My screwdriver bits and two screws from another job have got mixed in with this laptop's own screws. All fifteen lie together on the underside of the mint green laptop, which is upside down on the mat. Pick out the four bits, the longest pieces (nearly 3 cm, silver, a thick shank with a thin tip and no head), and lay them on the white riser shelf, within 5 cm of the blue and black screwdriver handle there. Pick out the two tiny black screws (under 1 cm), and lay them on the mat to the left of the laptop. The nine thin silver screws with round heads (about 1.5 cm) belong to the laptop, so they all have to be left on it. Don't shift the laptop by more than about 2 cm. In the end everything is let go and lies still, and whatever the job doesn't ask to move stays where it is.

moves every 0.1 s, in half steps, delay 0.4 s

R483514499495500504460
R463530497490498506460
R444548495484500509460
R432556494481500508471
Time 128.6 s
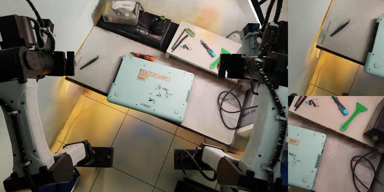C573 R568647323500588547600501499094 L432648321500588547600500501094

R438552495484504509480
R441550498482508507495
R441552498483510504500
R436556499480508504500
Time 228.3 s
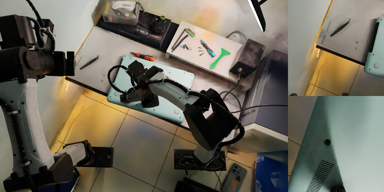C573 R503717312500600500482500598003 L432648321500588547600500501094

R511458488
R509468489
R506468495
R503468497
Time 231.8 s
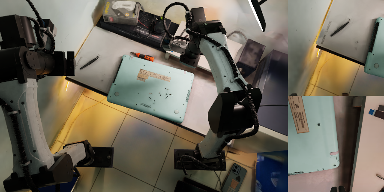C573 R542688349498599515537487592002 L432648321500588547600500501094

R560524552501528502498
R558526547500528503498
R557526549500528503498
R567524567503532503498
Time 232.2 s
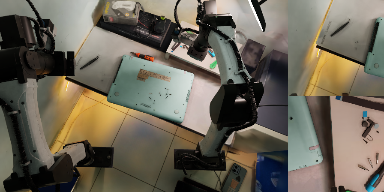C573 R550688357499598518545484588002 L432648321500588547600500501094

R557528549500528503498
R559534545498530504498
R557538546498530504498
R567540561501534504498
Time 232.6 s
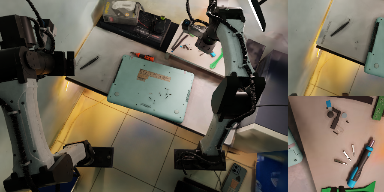C573 R559687366501598521555482582002 L432648321500588547600500501094

R556542544498528504498
R538562523491526505498
R518576509487524506498
R512582508487522506498
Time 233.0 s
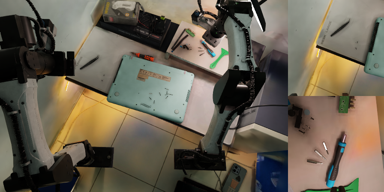C573 R567688374502597524564480575002 L432648321500588547600500501094

R512582511487522506498
R513574510490520503498
R513566510491516502498
R513558510494514502498
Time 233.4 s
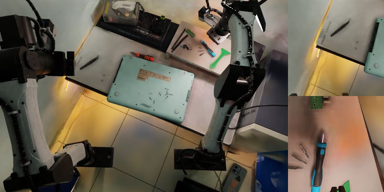C573 R572692377503597523571482568002 L432648321500588547600500501094

R512556508494512502498
R512560508491510502498
R512564508491510502498
R512564508491510502498
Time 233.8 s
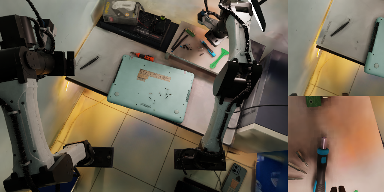C573 R572698377502598518574486566002 L432648321500588547600500501094

R513552510496510501498
R513540510497510500498
R513538510498510501498
R512538508497510500498
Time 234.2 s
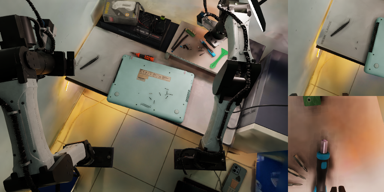C573 R572701377502599515574488566002 L432648321500588547600500501094

R512538508497510500498
R512538508497510500498
R512534508498508501498
R512524508
R508510506
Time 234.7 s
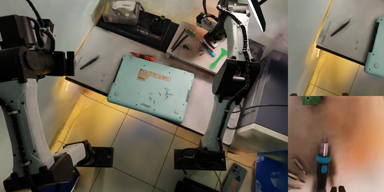C573 R572703377502599514575489566002 L432648321500588547600500501094

R503504503
R499504498
R497506497
R496504495
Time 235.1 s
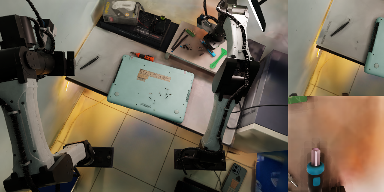C573 R574707378502599513577490563002 L432648321500588547600500501094

R496504495
R496504495
R497504497
R497504497
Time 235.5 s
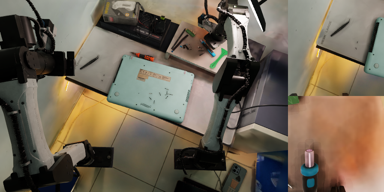C573 R574707378502599514578489562002 L432648321500588547600500501094

R497504497
R497504497
R499504496497498500514
R497504497497498500509
R497502497497498500506
R495504494
R498504494
R498504494
R498504494
R496490495500500500500
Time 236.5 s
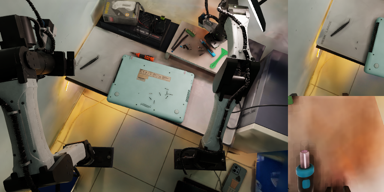C573 R575707379503599515578488562012 L432648321500588547600500501094

R497474497503500500500
R499460498507500499500
R499444498512500498500
R500430500514500498500
R500418500517500499500
R500400503521500498500
R500382503526500496500
R489378493521500498500
R479384481517500499500
R458404460511500501500
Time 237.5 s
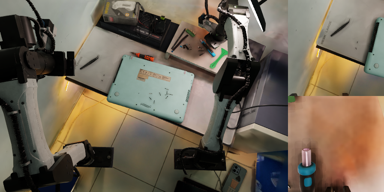C573 R575706378503599515578488562011 L432648321500588547600500501094

R441420445507500502500
R442430450507500502500
R438434455510502502500
R442440453510504502500
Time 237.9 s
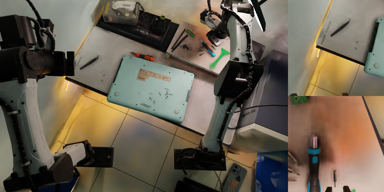C573 R574698377503598519578486561011 L432648321500588547600500501094

R437444444508504504500
R453440469514504504500
R453440472515506503540
R449444467514506504540
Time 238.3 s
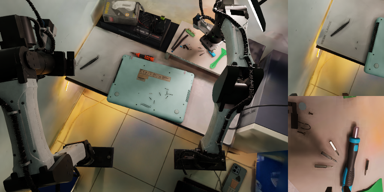C573 R565696367502599513576490564011 L432648321500588547600500501094

R437448451511506504530
R447446469515504503509
R447446469515506503505
R448448466514506504500
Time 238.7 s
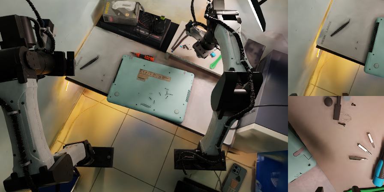C573 R557695358500600508576494564040 L432648321500588547600500501094

R437452454511506504500
R449452467513506502500
R449452464511506504500
R450456456508508504500
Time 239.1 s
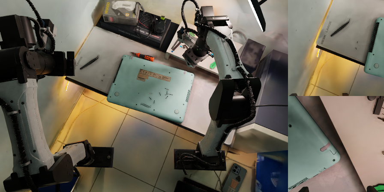C573 R549694350500600505576497565059 L432648321500588547600500501094

R441458440505506503500
R452458452508506504500
R453456451507508502500
R452458446504508502500
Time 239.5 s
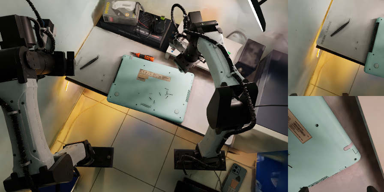C573 R540694343500600503576498565059 L432648321500588547600500501094

R446462439503508503500
R459462451504506502500
R468462456504508502500
R473462462507510502500
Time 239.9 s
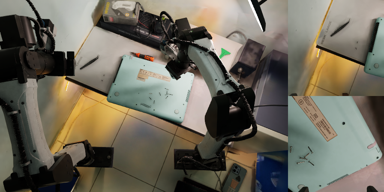C573 R532693336500600501576499565059 L432648321500588547600500501094

R471462459506508500500
R472462461507506502500
R481462471507506502500
R489464475507506502500
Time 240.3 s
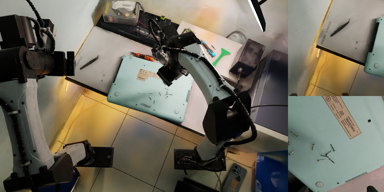C573 R525693329501600498576500565059 L432648321500588547600500501094

R492464478507506502500
R489464478507504502500
R489462478508504504500
R489462478508504504500
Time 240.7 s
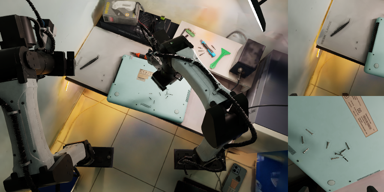C573 R520693324502600497576501565059 L432648321500588547600500501094

R490462479508504504500
R493464482508504504500
R497464487508504504500
R501464489508504504500
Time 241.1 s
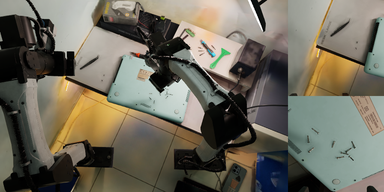C573 R518693322502600496577501564059 L432648321500588547600500501094

R502464490508504504500
R502464490508502504500
R501464492508502504500
R501468492508502504500
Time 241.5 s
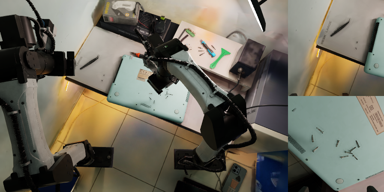C573 R517693321502600496577501564059 L432648321500588547600500501094

R500480497
R500492500
hold
R500500503
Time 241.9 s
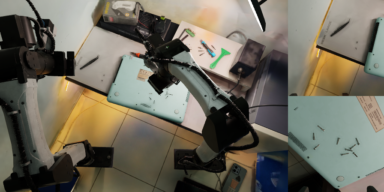C573 R517690320501600498577500563059 L432648321500588547600500501094

R498500504
R498500504
hold
hold
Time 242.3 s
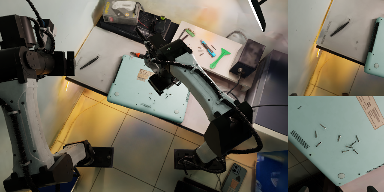C573 R517688319500600499578500563059 L432648321500588547600500501094

hold
hold
hold
hold
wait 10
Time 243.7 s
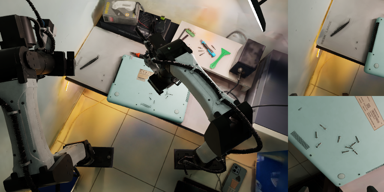C573 R517688319500600500578500563059 L432648321500588547600500501094

done
